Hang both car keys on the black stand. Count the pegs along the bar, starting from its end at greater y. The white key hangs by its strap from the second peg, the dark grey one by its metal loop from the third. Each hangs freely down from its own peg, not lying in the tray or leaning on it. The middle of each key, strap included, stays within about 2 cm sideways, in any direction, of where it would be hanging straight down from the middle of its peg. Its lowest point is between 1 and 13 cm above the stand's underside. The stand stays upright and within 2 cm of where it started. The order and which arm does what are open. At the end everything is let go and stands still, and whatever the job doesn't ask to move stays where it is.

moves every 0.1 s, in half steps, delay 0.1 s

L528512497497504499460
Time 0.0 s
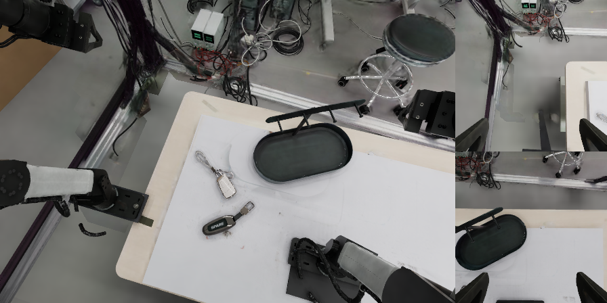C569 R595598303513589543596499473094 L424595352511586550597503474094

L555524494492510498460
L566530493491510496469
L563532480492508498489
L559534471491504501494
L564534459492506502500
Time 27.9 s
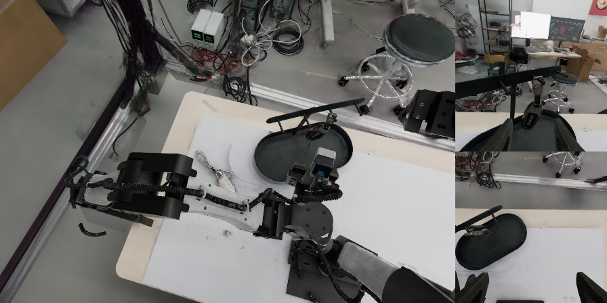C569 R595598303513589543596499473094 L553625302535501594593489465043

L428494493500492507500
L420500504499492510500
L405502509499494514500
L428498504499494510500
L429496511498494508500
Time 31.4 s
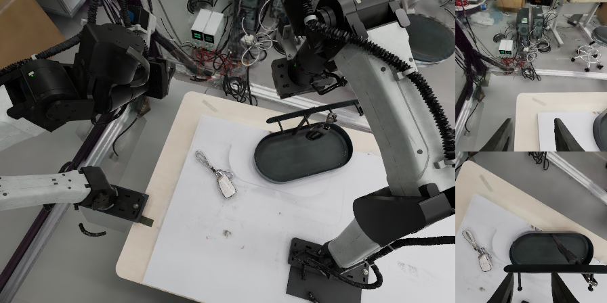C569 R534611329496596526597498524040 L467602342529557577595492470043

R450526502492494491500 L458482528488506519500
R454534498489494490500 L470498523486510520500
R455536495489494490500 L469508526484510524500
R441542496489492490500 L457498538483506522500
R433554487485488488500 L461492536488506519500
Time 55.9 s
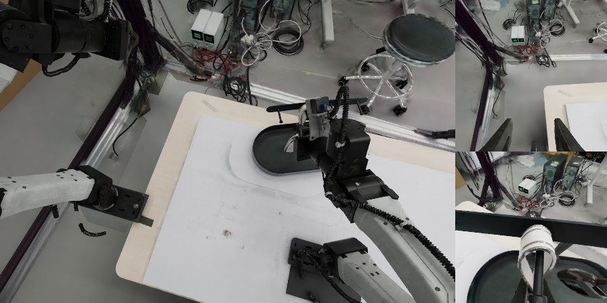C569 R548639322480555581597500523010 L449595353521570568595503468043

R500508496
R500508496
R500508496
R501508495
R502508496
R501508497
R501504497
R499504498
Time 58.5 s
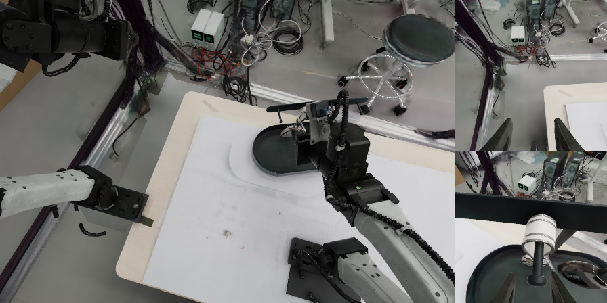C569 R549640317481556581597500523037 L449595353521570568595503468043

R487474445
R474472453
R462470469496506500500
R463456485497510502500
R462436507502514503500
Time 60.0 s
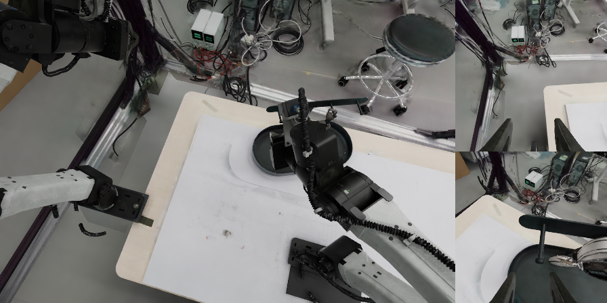C569 R533632314481561577596497527037 L449595353521570568595503468043

R493454539513506511500
R492450537516506511500
R489448532516504511500
R491448527516504511500
R491450524516504511500
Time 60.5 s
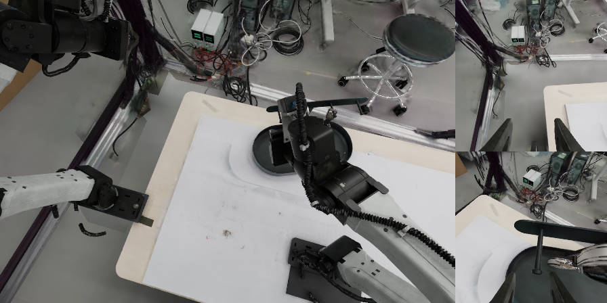C569 R533633316482562576597496525037 L449595353521570568595503468043

R491452524516504511500
R491452524515504512500
R492458521513504511500
R498470515510504508500
R500490507503502505500
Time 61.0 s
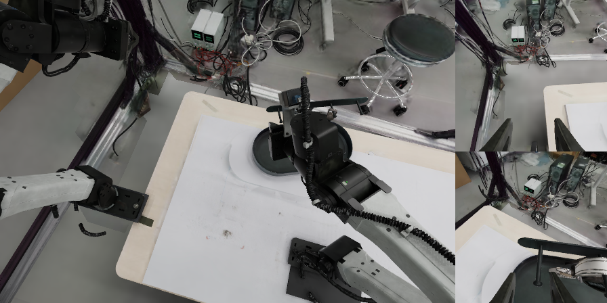C569 R532627318480557580597498525037 L449595353521570568595503468043

hold
hold
hold
hold
R499502498499500498495
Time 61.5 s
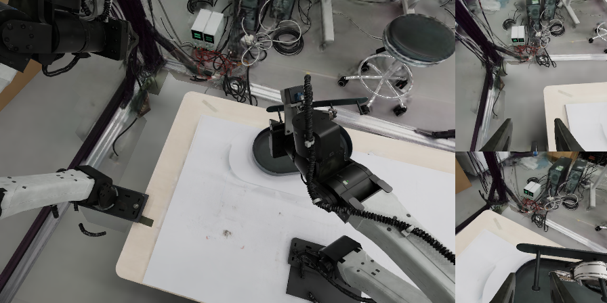C569 R532626319480555581597500524037 L449595353521570568595503468043

R499502498499500498495
R499502498499500498492
R499500498500500500492
R501500497500500500492
R501500497500500500492
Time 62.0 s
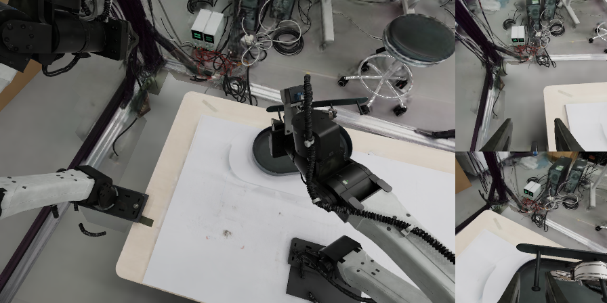C569 R532626319480555581597500524024 L449595353521570568595503468043

R501502497499500498492
R502500499500500500492
R502500499500500500492
R502500499500500500493
R499502498500498500495
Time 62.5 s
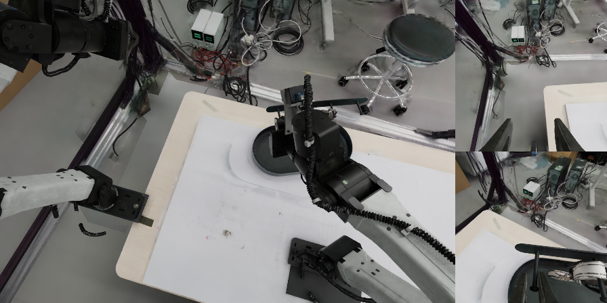C569 R532626319481555581597499523011 L449595353521570568595503468043

R496502498500498500495
R496502498500498500495
R496502498500498500495
R501502497500498500506
R500500496
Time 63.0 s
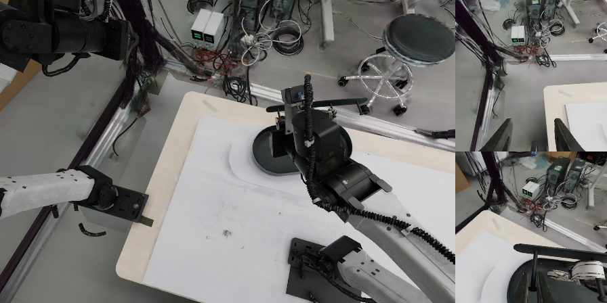C569 R533626319482555581597499523009 L449595353521570568595503468043

R501500490
R501500486
R503500482
R503500477
R503500475
R505500474
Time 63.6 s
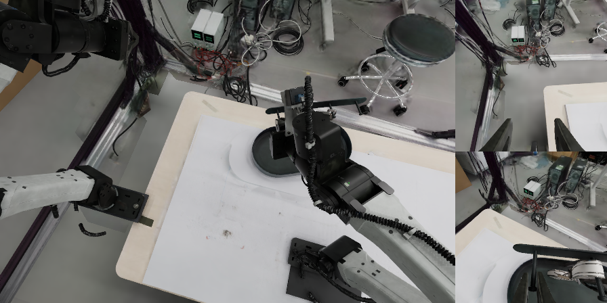C569 R532626318480556581597500524009 L449595353521570568595503468043

R507500477
R510500478
R511500484500506500500
R511500487500508500500
R511500491502508499500
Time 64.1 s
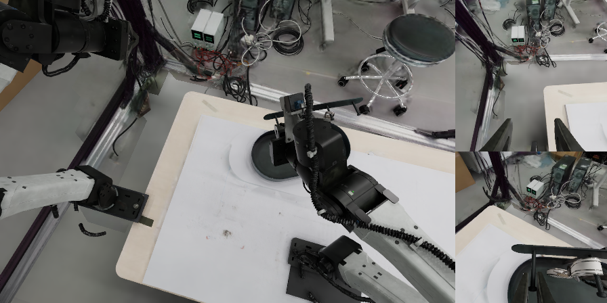C569 R531626315478556580596500526009 L449595353521570568595503468043

R512500493502508499500
R513500494502508499500
R513500494502506499500
R513500494502506499500
R511500498502506499500
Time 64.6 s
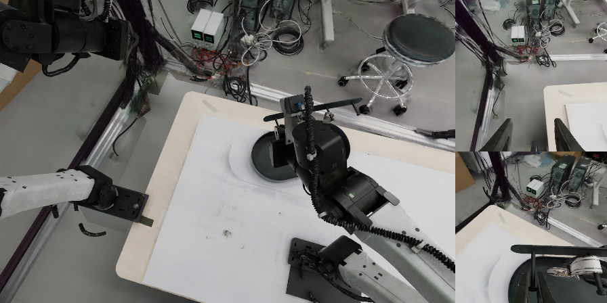C569 R531626313478556580597500526009 L449595353521570568595503468043

R510500501502506499500
R509500504502506499500
R509500504
R507500503
R504500502
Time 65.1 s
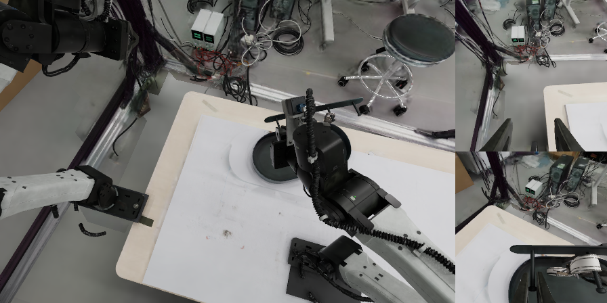C569 R532626313480556580597500524009 L449595353521570568595503468043

hold
hold
hold
hold
R501500502502500499529
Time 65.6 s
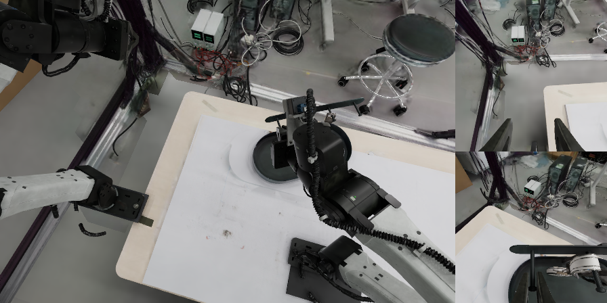C569 R533626313480556581597500523009 L449595353521570568595503468043

R501500502502500499529
R496502500500496500517
R490506499498494501500
R489508497496492500500
R488508496496492500500
